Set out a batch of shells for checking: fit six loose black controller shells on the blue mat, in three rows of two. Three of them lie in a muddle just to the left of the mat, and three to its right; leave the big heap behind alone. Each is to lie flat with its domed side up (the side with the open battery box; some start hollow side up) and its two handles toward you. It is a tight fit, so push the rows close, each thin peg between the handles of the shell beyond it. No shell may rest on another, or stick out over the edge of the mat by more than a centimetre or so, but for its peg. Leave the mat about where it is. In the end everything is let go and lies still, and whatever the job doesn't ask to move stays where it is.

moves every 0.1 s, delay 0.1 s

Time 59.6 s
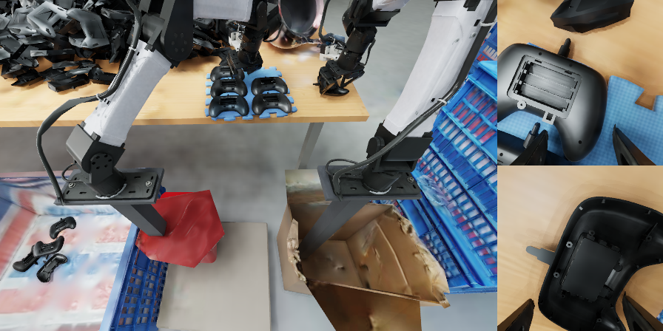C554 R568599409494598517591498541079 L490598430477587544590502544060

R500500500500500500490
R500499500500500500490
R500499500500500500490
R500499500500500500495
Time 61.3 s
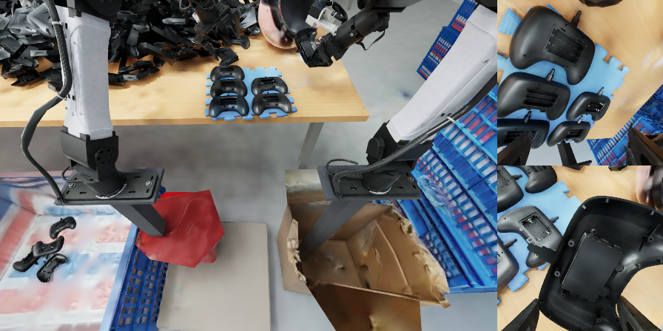C554 R545573413448568552546472584072 L479570421554583514563449558091

R450473491545455505500 L489437462491507440500
R451480490544456504500 L487442465494504446500
R452483489545458502500 L501453465498505459500
R454487490545460501500 L512462465500506470500
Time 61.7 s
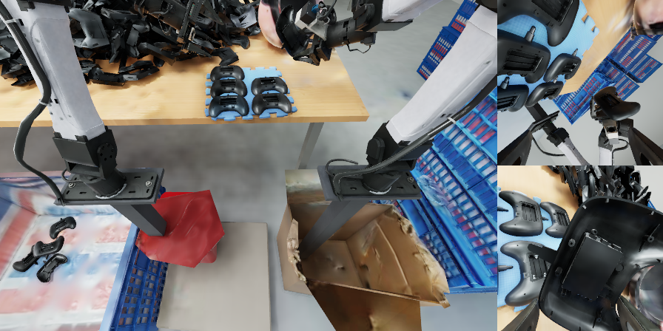C554 R530566415422537551512430570072 L472562415588545512529427561091

R455481493548463501500 L516470473500505483500
R456474497552464501500 L515475479499503491500
R454478502550469501500 L511475487500501495500
R453478509549474501500 L507474490501500496500
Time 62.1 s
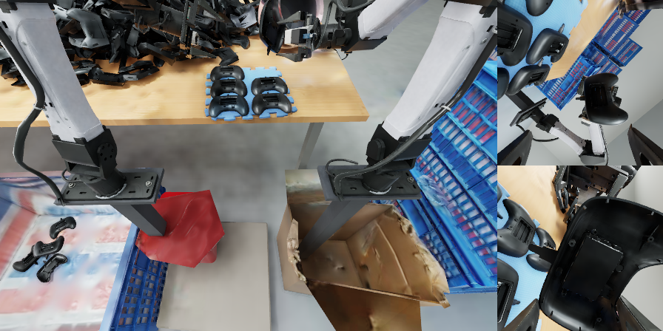C554 R515562416406513532494403524072 L477561410593535509522425562091

R453485514539482501500 L506480490502502496500
R454491519531489501500 L506489489502505495500
R466493516519495501500 L505490490502506495500
R479493513510498501500 L504488491502505495500
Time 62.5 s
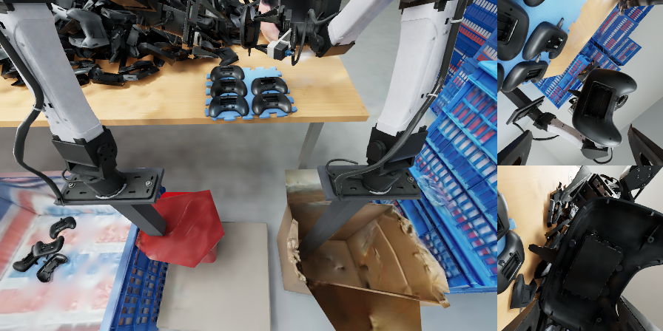C554 R500562420401504516494401489072 L478560409594534509521425563091

R490488514505502502500 L503488493503504496500
R494483517503504503500 L503489494502504497500
R496493507501501501500 L503490494502504497500
R497504497500498500500 L503489494502504497500
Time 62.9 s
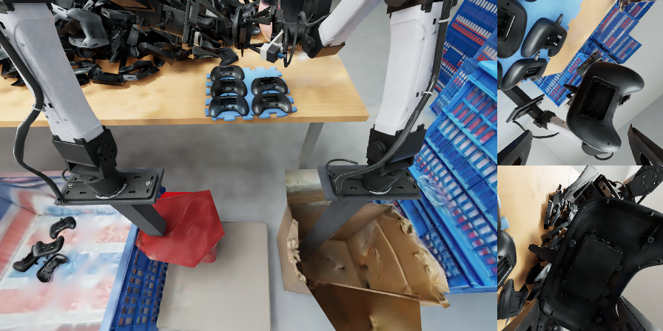C554 R497562421401503515495401485072 L478560409594533508521425563091

R498504496 L503489495503503497500
R499504498 L503489495503503497500
R500502499 L503489495503503497500
L503490494502503497500
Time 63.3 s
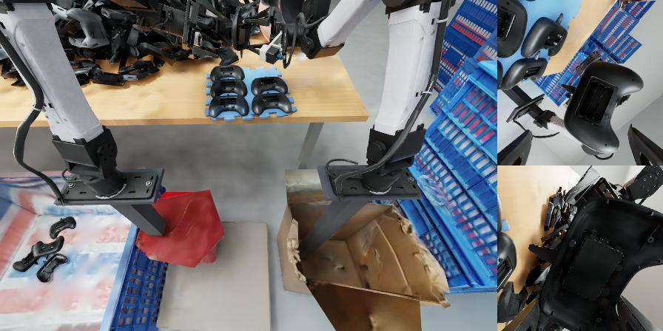C554 R497563420401503514495401485072 L478560409594533508521425562091

L503490494502503497500
L503490494502503497500
L502490494502503497500
L502490494502503497500
L502490494502503497500
L502490494502503497500
L502490494502503497500
L502490494502503497500
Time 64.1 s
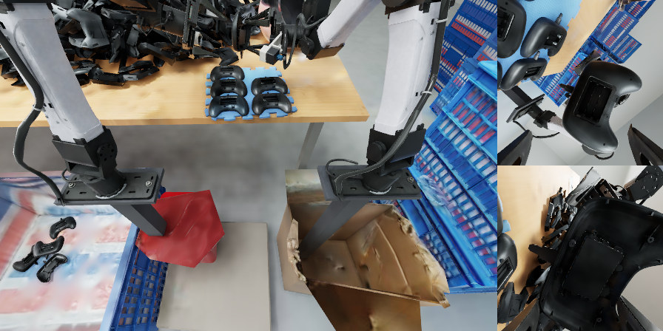C554 R497563420401503514495401485072 L478559409594532508521424562091

L502491495502503497500
L502492496502502498500
L501493497
L501494498
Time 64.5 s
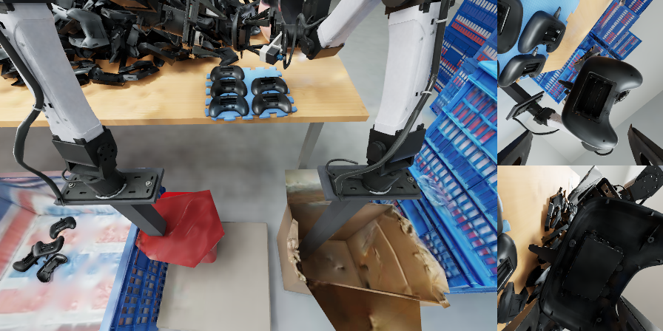C554 R497563420401503514495401485072 L479559408595531506521424562091

L500494498
L500494498
L500494498
L500494498
L500494499
L500493499
L500493499
L500494499
L500493499
L503492504502499501500
L507491508501498503500
L514488503502498503500
L519485499503498502500
L522486497503497501500
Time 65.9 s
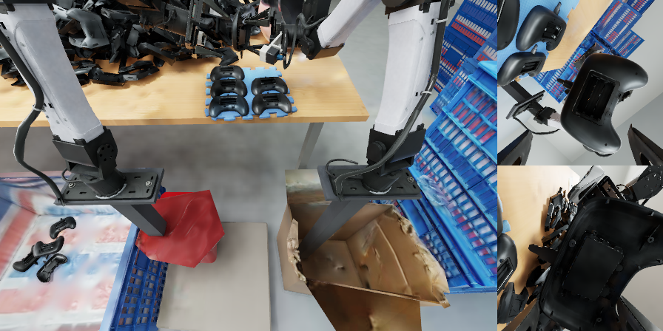C554 R497563420401503514495401485072 L483558407595532505523424561091

L521488495501496501500
L514489496499495501500
L508489499498494502500
L504496499498496501500
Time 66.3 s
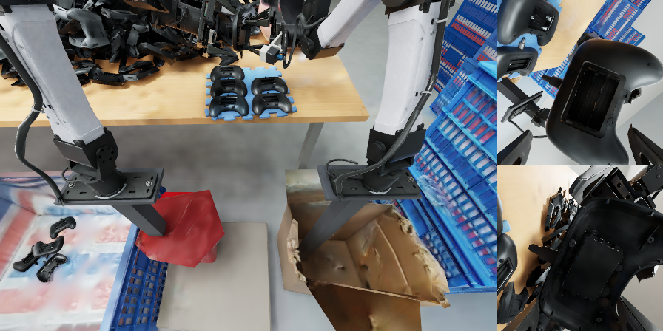C554 R497563420401503514495401485072 L490557405595532505522424561091

L505502498499500500500
L503502498
hold
hold
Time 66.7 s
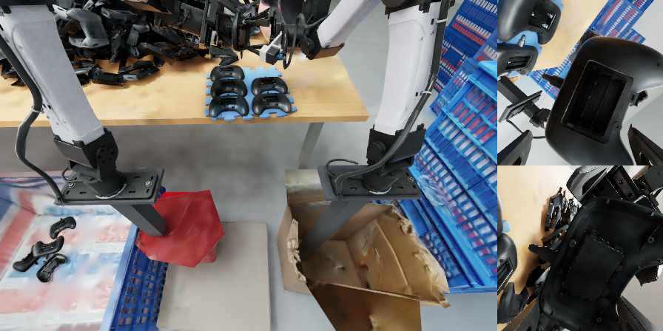C554 R497563420401503514495401485072 L491557404595532505522424561091

hold
L500500501500500500495
L500500500500500500495
L500500500500500500490
L500500500500500500490
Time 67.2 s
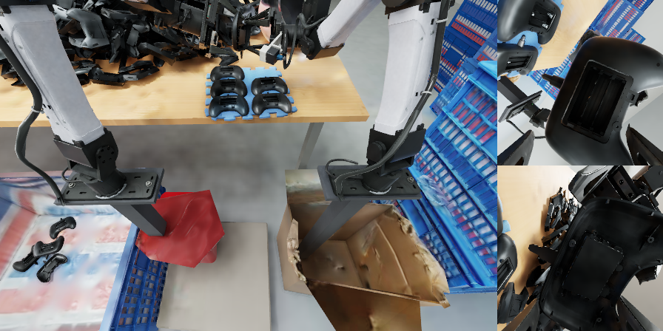C554 R497563420401503513495401485072 L491557405595532505522424561083

L500500500500500500490
R500498502 L500500500500500500490
R500497502 L500500500499500500490
R500497502 L500501500499500500490
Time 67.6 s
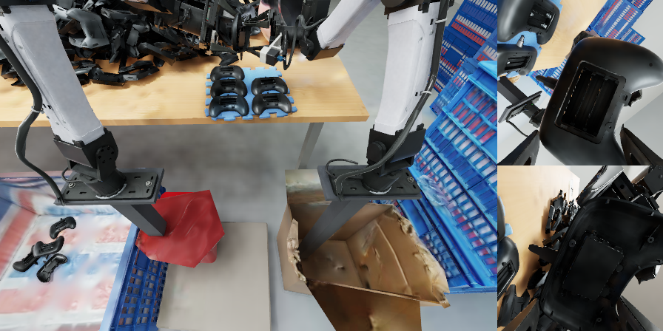C554 R496564420401503512495401486072 L491557405595532505522424561075

R500497502 L500500500500500500490
R500498502 L500500500500500500495
R500498502 L500500500501500500495
R501498502500501500520 L500500500501500500495
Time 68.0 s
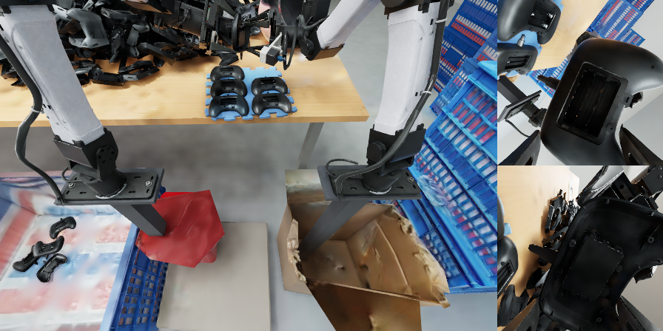C554 R496563420401503512495401485072 L491557405595532505522425562074

R501498503500501500520 L500500500501500500505
R500498502500501500512
R500498502 L500499500501501500505
R500498502
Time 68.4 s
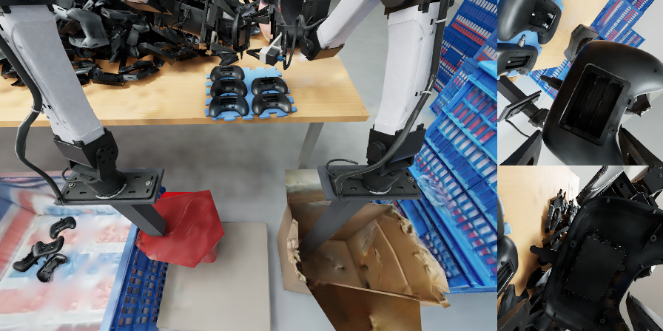C554 R496563420401503513495401485091 L491557405595532505522425562071

R500498501
R503492503 L498497505502499501500
R505487504501502501500 L496495510502497501500
R523486498497503501500 L485498524513496506500
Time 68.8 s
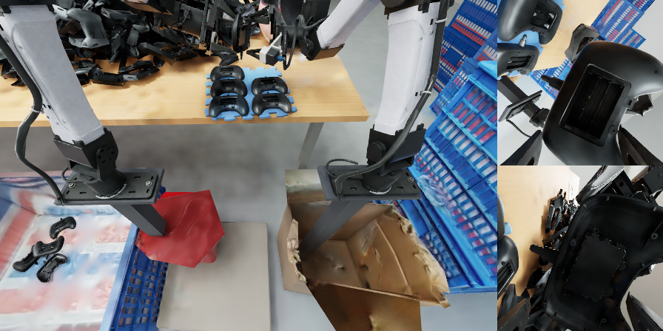C554 R496564420401503513495401486091 L491558404595532504523425562071

R541484492493505501500 L473502537524496512500
R560484490483515500500 L482508545538502519500
R567483490474524500500 L495514547549508524500
R562484486465529501500 L507517546554515528500
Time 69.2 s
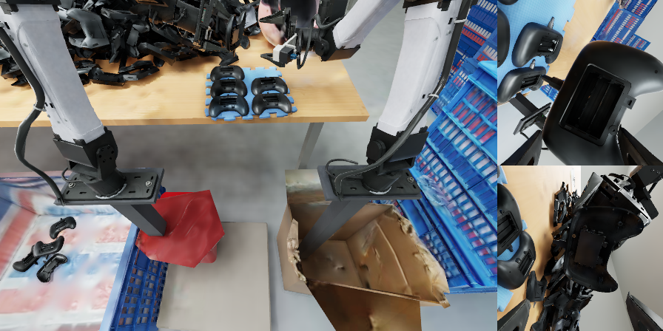C554 R513564417404509526493401508091 L486561413589543512535417543071

R558487485459533502500 L511519544556518532500
R553490484457535504500 L512518544556522533500
R552491485457537504500 L511517545554524535500
R552486487458539505500 L510517545552526536500
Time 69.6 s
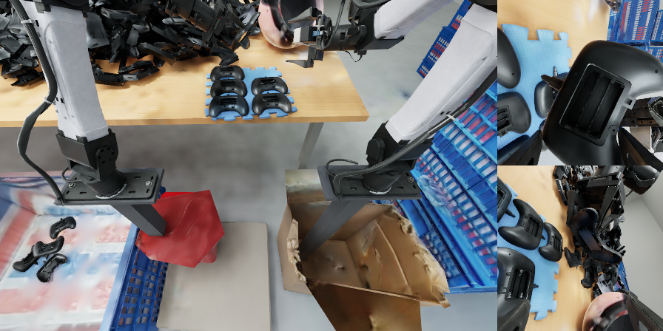C554 R530563408418530548504418557091 L492567423577561518563423491071

R552480489461540505500 L509517546551528537500
R553478490463542505500 L508517544548530538500
R554475491466543504500 L508517544545532539500
R553476489467544503500 L508519541540532538500
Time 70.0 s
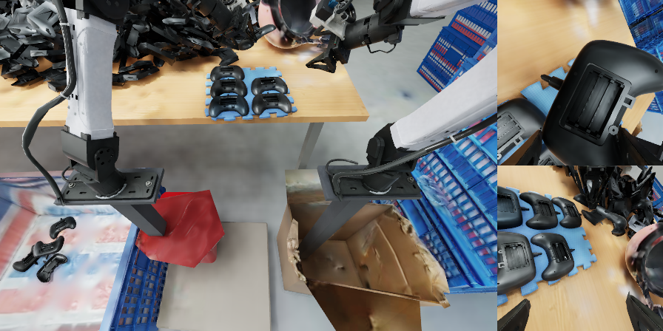C554 R546563399439558555536458584091 L498574433561575526572462442071

R551478487468543502500 L509522538535532536500
R543482489472538501500 L506526529526527530500
R536486492476532501500 L504529523519521524500
R525489497484522501500 L501527513510514514500
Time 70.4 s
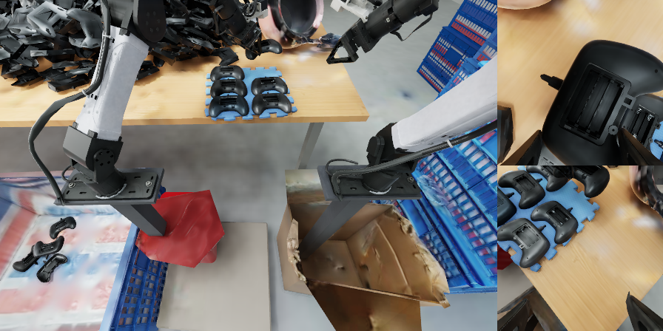C554 R558561392460579547567491573091 L502584440545584529555499417071

R517490501491515501500 L501523505503509506500
R513487502496511500500 L499513503501504503500
R513484502499510499500 L499507504
R502490501500503501500 L500504504
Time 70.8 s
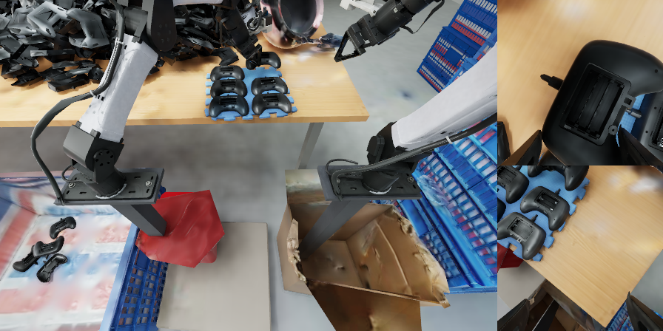C554 R563561391467584542577498564091 L502590440543586527549503413071

R490497499501496503500 L500504503
R489497499502494503500 L500504503
R490497498502495503500 L499504503
R491497498501495503500 L499505502
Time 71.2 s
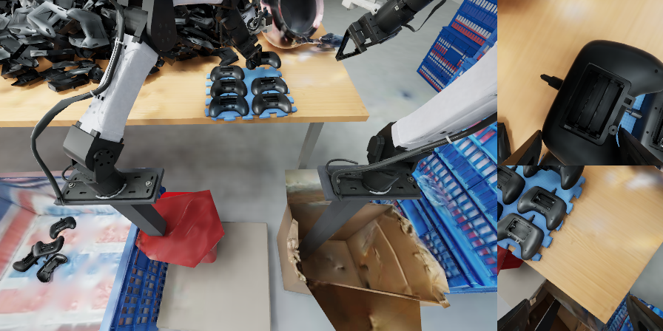C554 R563561392467584542578499563091 L503590441543586527549503413071

R492498498501496503500 L499505502
R493498499501496503500 L499505501
R493498498501496502500 L498505501
R493497499502496502500 L498505501
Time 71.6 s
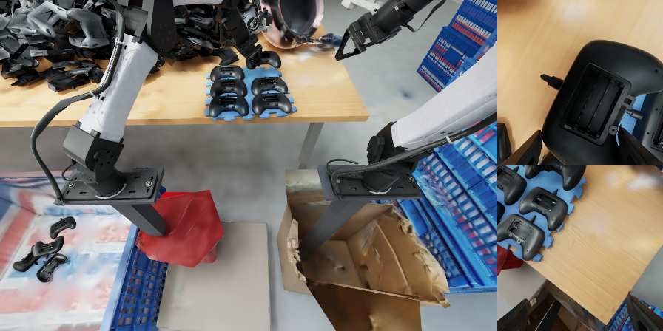C554 R562561392466584542577500563091 L503590441543586528548504413071

R493497498502496502500 L499505501
R493497498502496502500 L499505501
R493497498502496502500 L499505501
R493497498502496502500 L499505501
R493497498502496502500 L499505501
R494497499502497502500 L499505501
R496496499502497501500 L499504501
R498497499 L498504501
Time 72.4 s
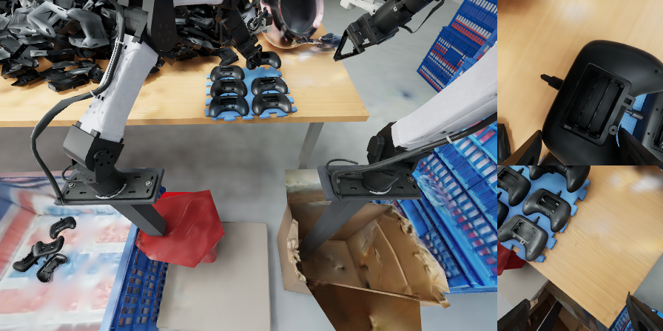C554 R561561391464583542576501565091 L503590441543586527548504413071

R499497499 L499503501
R499497499 L499504501
R499497499 L499503501
R500497499 L498504501
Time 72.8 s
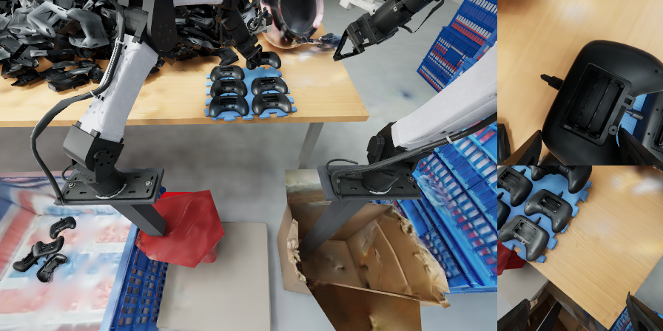C554 R561561391463583542575501566091 L503590441543586528548504413071

R500497499 L498504501
R500497499 L498504501
R500497499 L498503501
R500497499 L498503501
R500497499 L498503501
R500497499 L499503501
L499503501
L499503501
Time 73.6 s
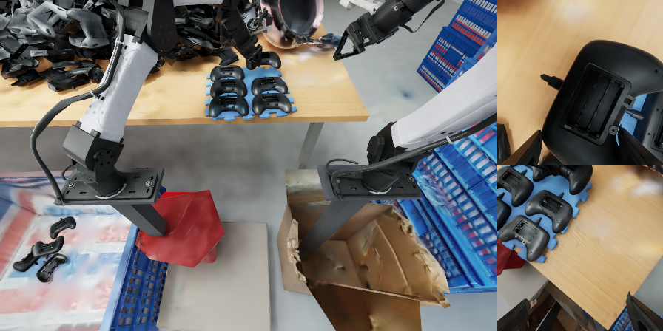C554 R561560391463583542575500566091 L503590441543586528548504413071

L498503501
L499503501
L499502501
L498502501
L499502501
L499501501
L498500501499496502500
L497499500498492503500
L495508500497490504500
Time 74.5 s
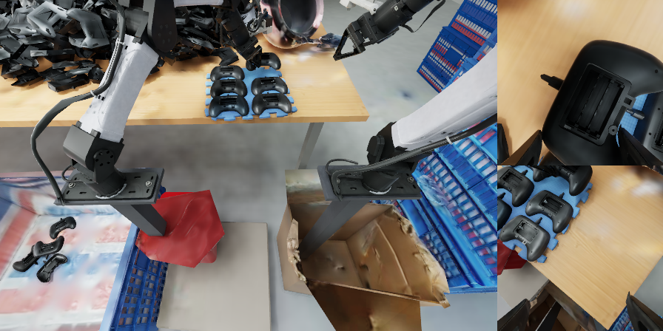C554 R561560391463583542575500566091 L502592440541587526550502413071

L495515501497490504500
L499516499497495502500
L502517496497500500500
L503514496
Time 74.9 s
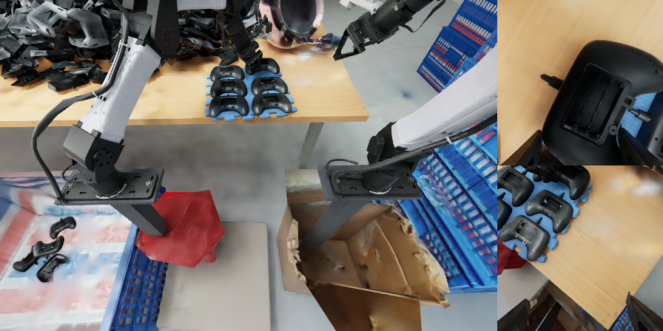C554 R561560391463583542575500566091 L502596440538589526553502415071

L502511496
L502507497
L501505498
L502500499
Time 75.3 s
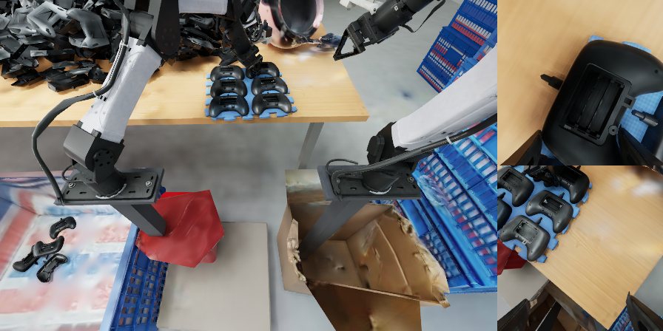C554 R561560391463583542575500566091 L502598439538589525553501415071

L502497499500500499500
L502497499
L502496499
L502496499
L502496499
L502496499
L502496499
L502496499
L502496499
L501496500
L501496500
L501496500
L501496500
L501496500
L501496500
L501496500
L501496500
L501496500
L501496500
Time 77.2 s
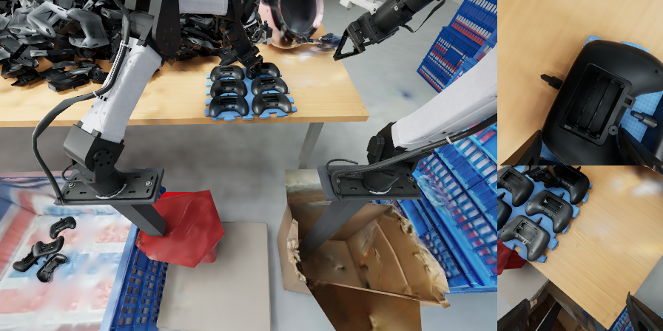C554 R561560391463583542575500566091 L503599439539589524553500415071

L500496500
L500496500
L500497500
L500497500
L500497500
L500497500
L500497500
L500496500
L500495501
L500495501
L501495501
L500495501500500499520
